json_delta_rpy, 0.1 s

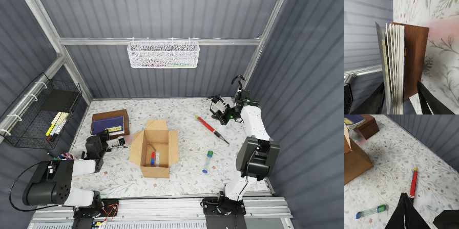R 407 -291 204, 43 56 -71, 79 -61 0, 0. L 366 317 89, 91 6 -40, -40 -6 -91, 58. Camera -128 -49 877, 64 -1 -77, -2 -100 0

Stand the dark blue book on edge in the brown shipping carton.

{"left": {"position": {"x": 1.6, "y": 0.4, "z": 6.1}, "grip": 0.45}}
